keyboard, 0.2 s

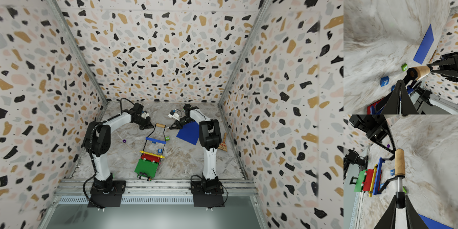R 25 767 513, -80 59 -15, 21 49 85, 18. L -119 772 522, 65 75 11, 74 -66 13, 4. Camera 872, 3 76 64, 100 -4 0

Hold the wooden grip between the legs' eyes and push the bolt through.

R> a2 w1 x18 L> x1
